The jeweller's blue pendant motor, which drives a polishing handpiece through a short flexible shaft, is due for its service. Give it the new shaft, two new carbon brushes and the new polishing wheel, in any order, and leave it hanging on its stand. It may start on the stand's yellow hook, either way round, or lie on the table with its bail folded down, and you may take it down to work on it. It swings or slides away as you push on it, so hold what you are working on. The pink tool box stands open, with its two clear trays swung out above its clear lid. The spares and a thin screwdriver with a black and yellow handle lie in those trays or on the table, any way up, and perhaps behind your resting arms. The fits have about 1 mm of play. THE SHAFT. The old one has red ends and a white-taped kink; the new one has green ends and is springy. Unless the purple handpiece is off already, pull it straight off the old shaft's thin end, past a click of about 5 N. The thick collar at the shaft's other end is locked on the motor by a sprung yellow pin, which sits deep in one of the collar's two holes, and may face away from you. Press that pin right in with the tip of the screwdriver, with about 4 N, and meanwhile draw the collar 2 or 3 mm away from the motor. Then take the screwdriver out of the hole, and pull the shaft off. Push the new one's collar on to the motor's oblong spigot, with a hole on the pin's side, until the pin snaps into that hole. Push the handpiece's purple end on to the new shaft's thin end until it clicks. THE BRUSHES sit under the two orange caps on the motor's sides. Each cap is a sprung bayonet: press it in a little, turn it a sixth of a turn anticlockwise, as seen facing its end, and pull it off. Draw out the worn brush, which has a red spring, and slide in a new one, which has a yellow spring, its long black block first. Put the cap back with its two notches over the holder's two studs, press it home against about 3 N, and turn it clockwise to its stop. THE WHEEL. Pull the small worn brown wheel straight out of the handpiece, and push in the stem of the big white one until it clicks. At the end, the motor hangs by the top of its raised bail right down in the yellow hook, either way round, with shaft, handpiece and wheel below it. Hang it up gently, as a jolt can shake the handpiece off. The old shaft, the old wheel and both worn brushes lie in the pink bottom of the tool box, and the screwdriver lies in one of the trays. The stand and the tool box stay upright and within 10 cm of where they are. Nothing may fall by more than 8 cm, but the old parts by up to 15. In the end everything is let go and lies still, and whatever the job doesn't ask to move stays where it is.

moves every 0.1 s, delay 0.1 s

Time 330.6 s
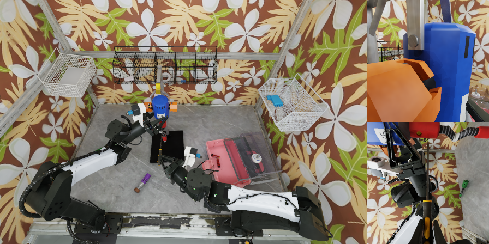C550 R481644330430502571503600499013 L483628372583471548550501413062

R498478500503499507490
R499486499502499504490
R499486499502500504490
R500486500502500504490
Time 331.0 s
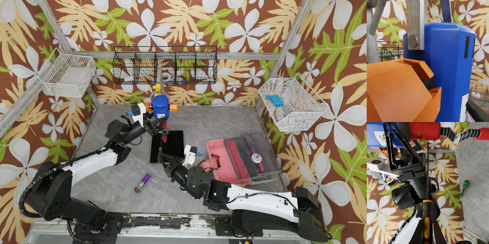C550 R481644330429502570502600499013 L483628372583471548550501413062

R500485500503501504490
R500484500503500505490
R500484500503500505490
R500484500503500505490
R500484500503501505490
R500484501503501505490
R500484501503501505490
R500484500503501505490
R500484500503501505490
R500484500503501505490
R500484500503500505490
R501488500502498504490
R503493499501496502490
R505489501501496503490
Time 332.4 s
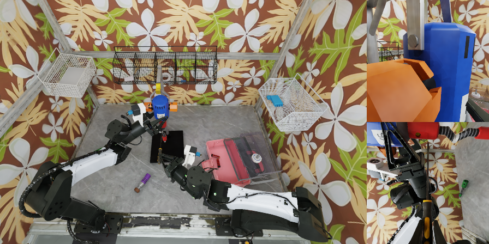C550 R481644330428503570503600499013 L483628372583471548550501413062

R507486502502496504490
R506486503502497505490
R505486503502498505490
R503491502501499504490
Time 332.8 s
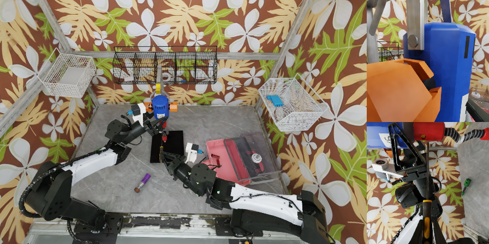C550 R482642331426501568501600500013 L483628372583471548550501413062

R501495501501500502490
R501495501
R501495501
R501495502
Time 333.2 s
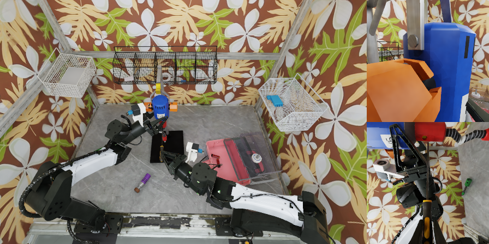C550 R483642331426501567501600500013 L483628372583471548550501413062

R501495501
R501494502
R501494501
R501494502
R501494501
R501494502
R501494501
R501494502
R501494501
R501494502
R504490503502499504490
R507485505502497505490
R506487504502498505490
R503490501502498504490
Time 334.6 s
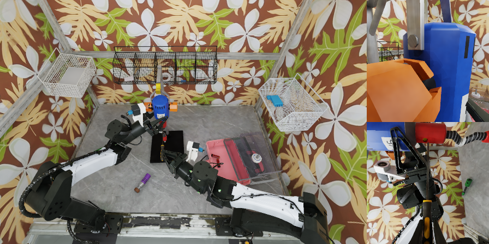C550 R484641332426500567500600500013 L483628372583471548550501413062

R499493499501498503490
R499494499501499503490
R500494500
R500494500
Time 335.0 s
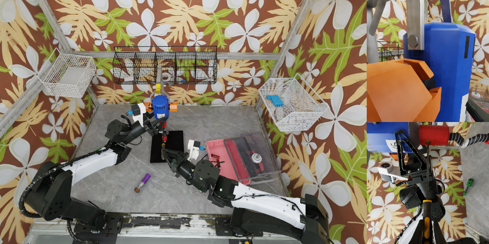C550 R484640332425499566499600500013 L483628372583471548550501413062

R500494500
R500494500
R500494500
R500494500
R500494500
R500494500
R500495500
R500497500
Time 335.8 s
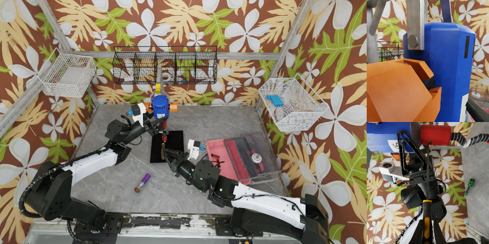C550 R484640332425498566498600501013 L483628372583471548550501413062

hold
hold
hold
hold
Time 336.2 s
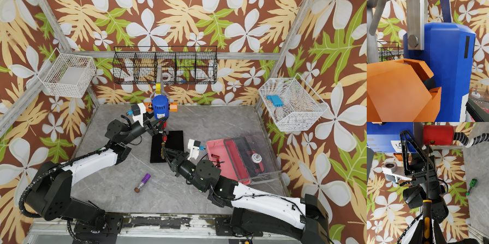C550 R484639332425497566497600501013 L483628372583471548550501413062

R498503501500500499490
R497506502499500498490
R496508502
R498505501
R500501500
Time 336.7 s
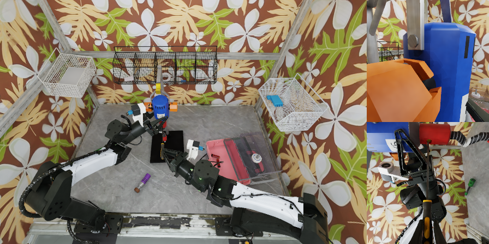C550 R483641333425498566498600501013 L483628372583471548550501413062

R501498500
R501498500
R501498500
R501498500
R501498500
R501498500
R501498500
R501498500
R501498500
R501498500
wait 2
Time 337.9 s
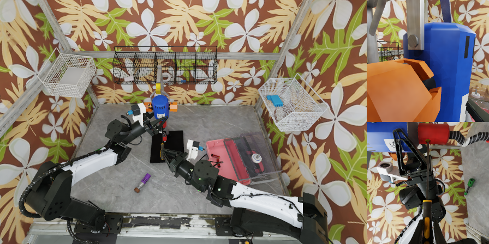C550 R483641333425498566498600501013 L483628372583471548550501413062

hold
hold
hold
hold
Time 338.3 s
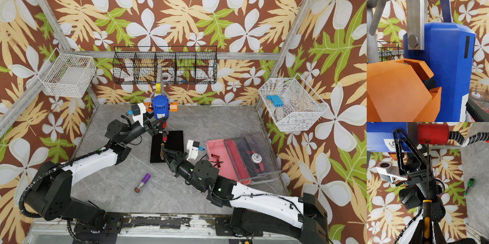C550 R483641333425499566499600500013 L483628372583471548550501413062

hold
R500498500
R500498500
R499498500502499499490
R499499500503498498490
R500499502503498498490
R500499504503498499490
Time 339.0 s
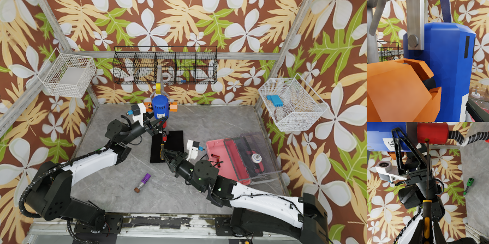C550 R483641333424499565499600501013 L483628372583471548550501413062

R501498503
R500499501
hold
hold
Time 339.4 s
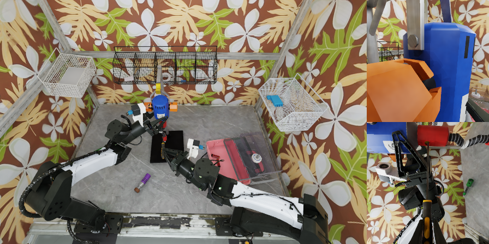C550 R484641334424499565499600501013 L483628372583471548550501413062

hold
hold
R501499506502502500490 L502498496501502500490
R503499512501503501490 L504496491503504500490
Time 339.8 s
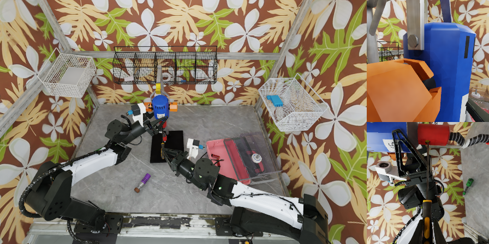C550 R484641334424499565500600502013 L483628372583471548550501413062

R505500516501505501490 L506495488504506500490
R506502520500507501490 L507493485504507500490
R506501517500507501490 L507493485504507500490
R506500515500507501490 L507493485504507500490
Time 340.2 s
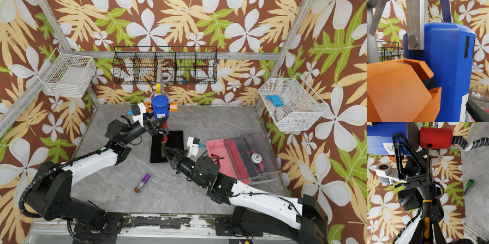C550 R484641335423499564500600502013 L483628372583471548550502414062

R506503514500507501490 L507493485504507499490
R506505514500507500490 L507493485504507499490
R507504514500508501490 L507493485504508499490
R507503514500508501490 L507493485503508499490
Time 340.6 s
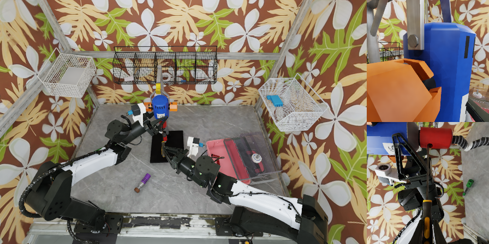C550 R484641336423499564500600502013 L483628372583471548551502414062

R506504509500507500490 L505495489502506499490
R504505505500505500490 L503497492501504499490
R503506502500504499490 L502498495501503499490
R502507499499503499490 L501499497500502499490
R502507498499503499490 L500499499499501499490
R502508497499502499490 L499500501
R502505499
R501502499500501500490
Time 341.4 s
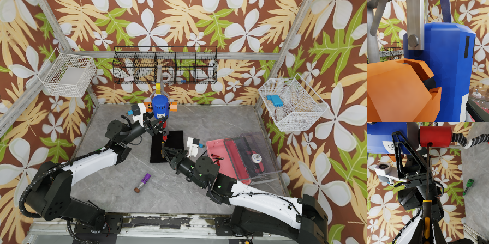C550 R484641335423499564500600502013 L483628372583471548551502414062

R501502500
R501502500 L502500499
R501502499
R501502499
R501502500
R501502500
R501502499
R501502499
R501502500
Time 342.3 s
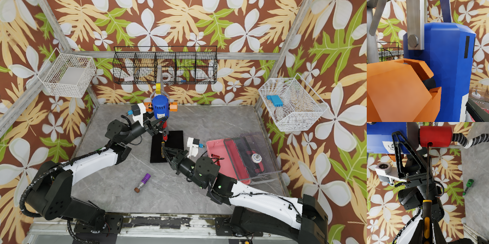C550 R484641335423499564500600502013 L483628372583471547550502413062

R501502499
R501502500
R501502500
R501502499
R503509496499502498490
R506515492499504496490
R506515487499504496490
R505515486499503496490
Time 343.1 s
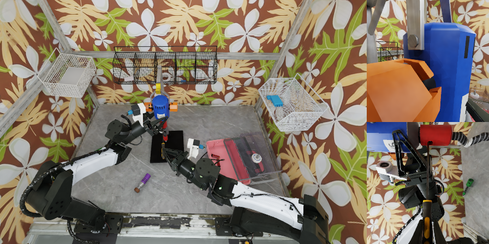C550 R484641333423498564500600503013 L484628371583471547549501413062

R504515492499503496490
R503516494498503496490
R502516494498502496490
R501515493498501496490
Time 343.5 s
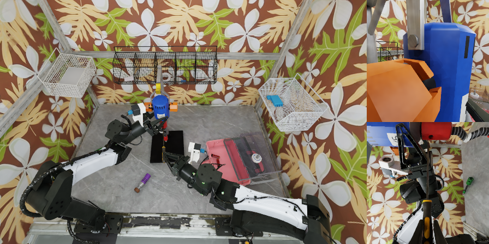C550 R485641329424498564500600503013 L484628371583471547549501413062

R500508496499501498490
R498503499499501500490
R498504500
R498504500
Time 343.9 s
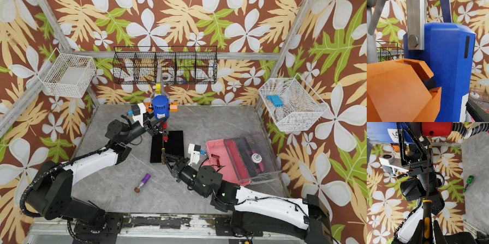C550 R485641328423498564500600503013 L484628371583471547549501413062

R498504500
R498504500
R498504500
R499504500
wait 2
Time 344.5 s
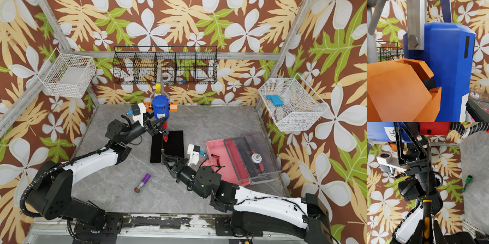C550 R484642327423499564501600503013 L484628372583471547549501413062

hold
R505513501503499491490 L500500500500499500533
R510526502506497482490 L500500500500499500533
R519533505510497474490 L499498499500499499523
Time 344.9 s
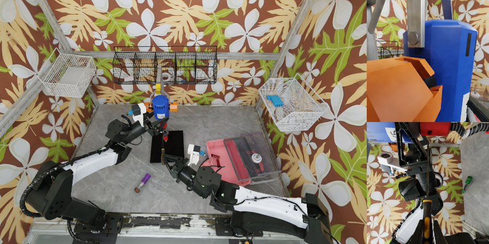C550 R484642328424499565502600504013 L484629372584472547549501413082

R525538507512496469490 L497494498
R531542508515494464490 L497492497503500498500
R535546508516493459490 L497491496503500497500
R546547509517493454490 L487493486504501497500
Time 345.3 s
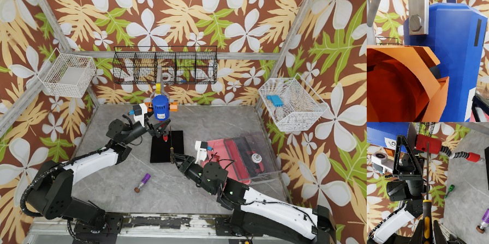C550 R494648332426509567526595516013 L484631372584474548550500413094

R553544509518492451490 L477495476505503496500
R561546508515492450490 L466500468505503496500
R563547506511492450490 L458497464506502495500
R561545501506492453490 L464491468506501495500
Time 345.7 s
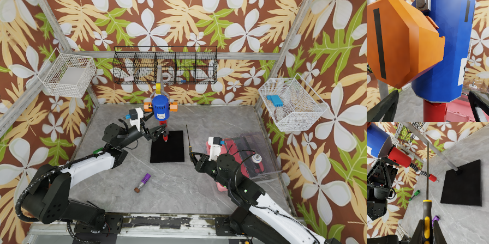C550 R514658339437529572564572527013 L478636369584476548549499413094

R559543498503492457490 L472490473506501495500
R558543496499492461490 L484489481505501496500
R558542495496493465490 L491491486504502496500
R556540492493493469490 L495491489503502496500
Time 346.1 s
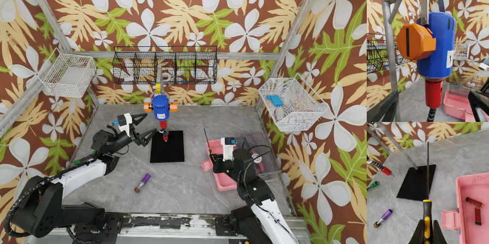C550 R537670343458550576589538525013 L470636365584474548550501413094

R554539491491493473490 L495491490503501496500
R551539488490494478490 L495493492502500497500
R548537486490494483490 L495495494
R538531486492494488490 L495495495501499497500
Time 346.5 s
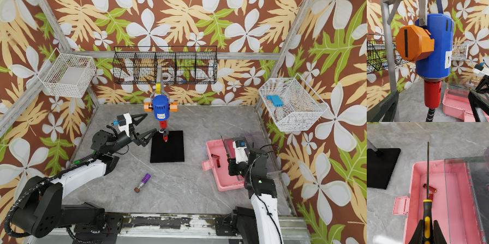C550 R559681343479565573598513517013 L470635364584474547549501413094

R530527486493494492490 L496494496501499497500
R517522487494494497490 L496494496501499497500
R508518488494496500490 L496494496501499497500
R503506494498497500490 L496493496502499497500
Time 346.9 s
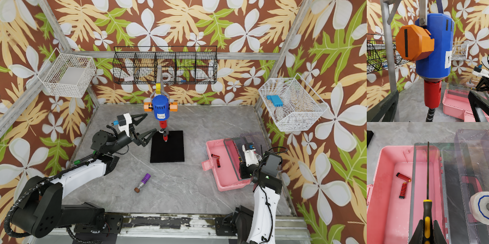C550 R573687341489571570599501514013 L470635364584474547549501413094

R502497500502498499490 L496493496502499497500
R500496500 L496493496502499497500
R498497500 L496493496502499497500
R497499498 L496493496502499497500
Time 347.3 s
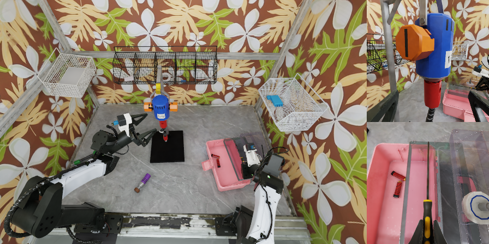C550 R575687342491571570599498515013 L470635364584474547549501413094

R496500498 L496493496502500498500
R496500497499499503490 L497494496
R496501497499499503490 L498495497
R496501497499499503490 L499498498
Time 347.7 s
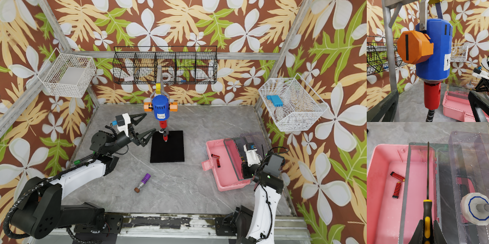C550 R576686342491570571599497515013 L469634364584472547550501413094

R496501497499499503490 L499498499
R496501497499500503490 L499499499
R496501497499500503490 L499499499
R496501497499500504490 L499499499
R496502496498500504490
R496503496498500504490
R496502496498500504490
R496502496498500504490
R496502496498500504490
R496502496498500504490
R498511499500500503490 L496510503498498506500
R499519502502500502490 L491520507496497513500
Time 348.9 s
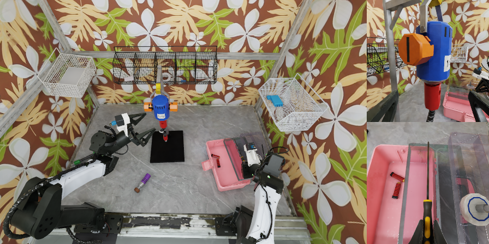C550 R576686342492570571599496515013 L469634364583471547550501413094

R498531500 L480532512492493520500
R497536498498500504490 L474543516489492525500
R497529497498500504490 L469549517486491526500
R497520497498500504490 L467550516484492526500
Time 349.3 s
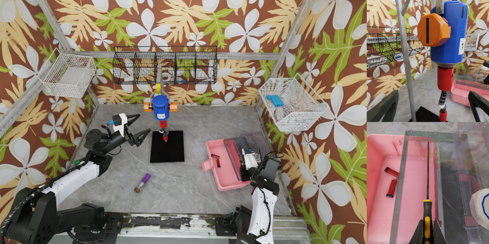C550 R576695342492570571599496515013 L461641367582487556557505418094

R496512497499500504490 L465549513483492526500
R496507496499500503490 L464547509483493525500
R495505496499500503490 L460551507480492525490
R495506495498500504490 L456557506477492526490
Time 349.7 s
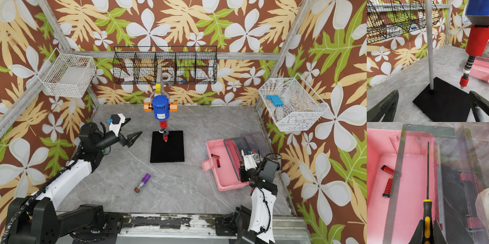C550 R576697343492569572599495515013 L448654373573515566566507425092

R495507494497500504490 L452558502475493527486
R495506494497500504490 L449560499473493527491
R494506494497500505490 L445561492470496528486
R494505493496500505490 L442561486468498529490
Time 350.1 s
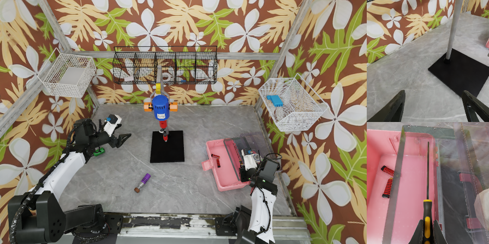C550 R576697343492569572599495515013 L431668376558545568572509432074

R494505493496500505490 L439559481466503529485
R494505493496500505490 L438559476465507528490
R494505493496500505490 L439557473464511526492
R494505493496500505490 L440554470464515523500
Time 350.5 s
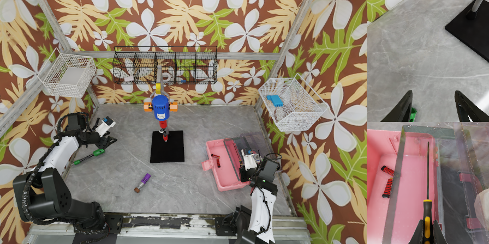C550 R576697343492569572599495515013 L413681377541572556573511432058

R494504494497500504490 L447547470466517519500
R495503496498500504490 L451541470469519515500
R496503496498500504490 L462532472473518511500
R496503496498500503490 L469526475476517508500
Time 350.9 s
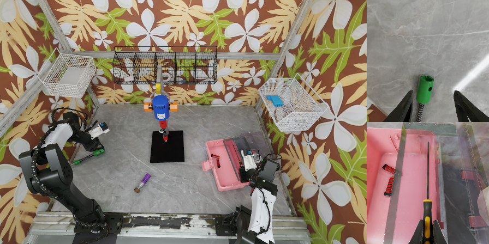C550 R576698342491570571599497515013 L393695374526592529565506424055

R496502497498499503490 L481518480481514505500
R496502497498499503490 L489513483484511503500
R497502497498500503490 L495509491491507502500
R496501497 L497506498497504502500
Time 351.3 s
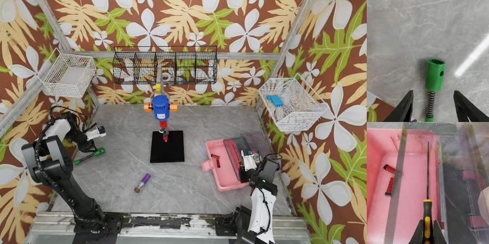C550 R575698342491570571599497515013 L382701373518597513555501416055

R497501497 L499505498497503501500
R497502497 L501505497497502500500
R497502497498500502490 L504505493495502498500
R496502497 L505505491494502498500
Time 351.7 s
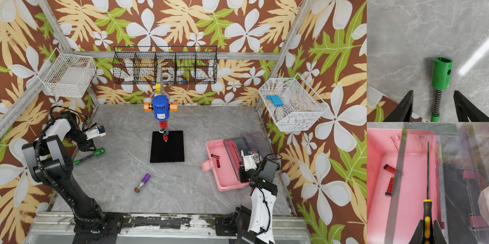C550 R575698342491570571599497515013 L380702375515598516554505416055

R497502497 L506506490494502497500
R498502497498500502490 L506506490494502497500
R498502497 L506506490494502497500
R497502497 L506505490493502497500
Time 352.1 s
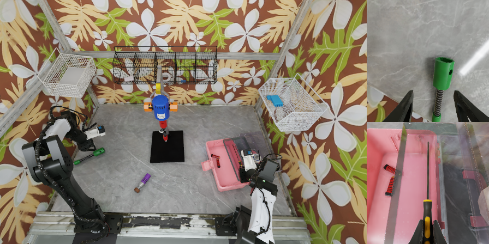C550 R575698342491570571599497515013 L380701376514598516554506416055

R497502497 L507506489493502497500
R498502497 L506505490494502497500
R498502497 L506505491494502497500
R498502497 L506505491494502497500
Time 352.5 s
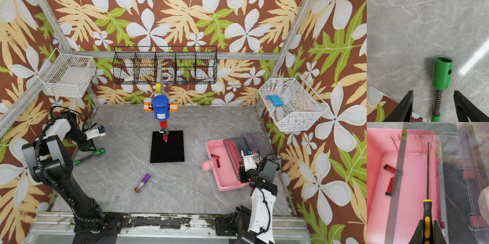C550 R575698342491570571599497515013 L380702375515598516554506416055

R497502497 L506505491494502497500
R497502497498500502515 L506518493495505498500
R497502498499500502515 L507531495497508499500
R497503496498500503513 L508542495496507499500
R496504495497499503500 L509547494495505498500
R494492490497498503500 L508539495495502498500
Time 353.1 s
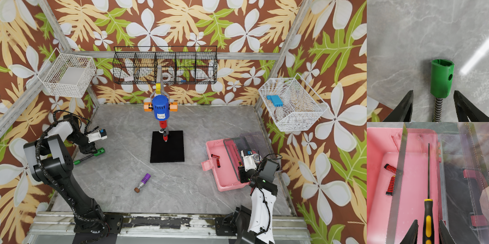C550 R575698342490570570599498515026 L381709374515598515551505414055

R492479486497497503500 L509530494495501498500
R495467487499498502500 L508519495496501498500
R497462491 L507512494496501498500
R488468500505495501500 L506509493495501498500
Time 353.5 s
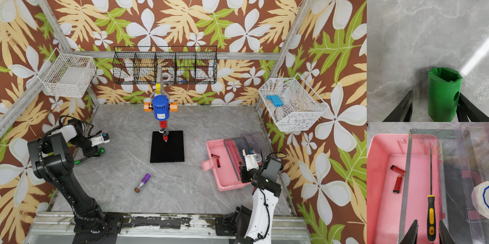C550 R575690339490570570599499515026 L381715374515598515550505414055

R479473509509492502500 L507508492495501497500
R458474522516483502500 L507506491495501497500
R444469534523477503500 L506505492495501497500
R436466539526474504505 L507504491494501497500
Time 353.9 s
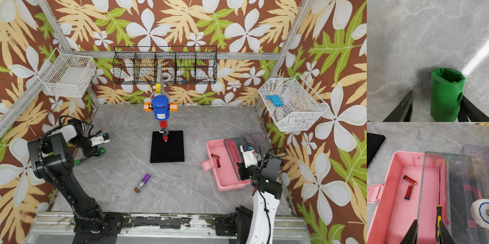C550 R567681342482564575596497526026 L381716375515598515550506414055

R435467538526476506505 L508503491494501497500
R439466534525481507510 L508503491494501497500
R443463531525484507508 L508502490494501497500
R448461527525489508510 L507502491494501497500
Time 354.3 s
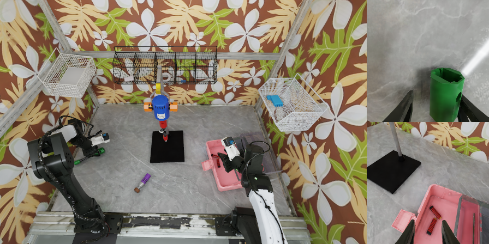C550 R545674351456547576584494553035 L381716375515598515550506414055

R451459524525491510506 L507502491494501497500
R453460521524494512509 L507502491494501497500
R456460519523496513507 L506502492495501497500
R458457516523498515510 L506502493495501497500
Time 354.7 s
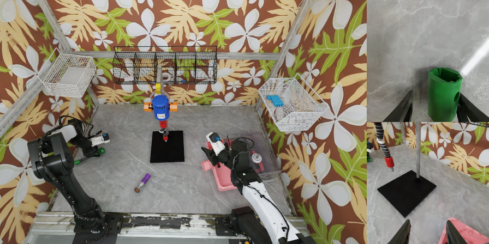C550 R529669357442533574576491564045 L381716374515598514550505414055

R460454514523499517506 L506502493495501497500
R462451511522500519505 L507502493495501497500
R463447509521501521500 L507502493495501497500
R465444507520503524500 L507502493495501497500
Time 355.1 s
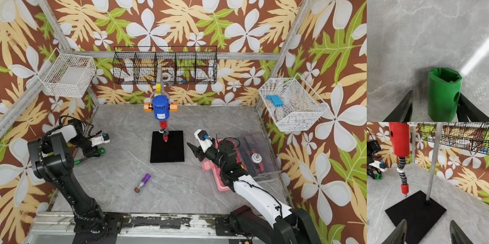C550 R513662360433515572571489569054 L381716374515598514550505414055

R467440506519503526500 L507502493495501497500
R470442505517504527500 L507502493495501497500
R473443504516504528500 L506502494496501498500
R479453502513504523500 L504502496497501498500
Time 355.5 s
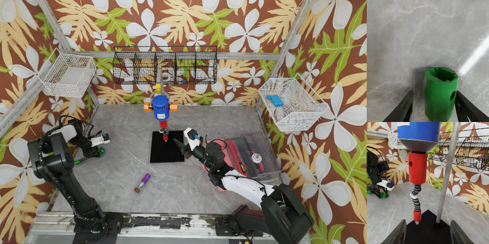C550 R497655361429496570571494571055 L382716373516598512550503413055

R485463501510503518500 L504502498
R497467501508504514500 L503502499
R503470501507504512500 L503502499
R504483500504502507500 L502501500
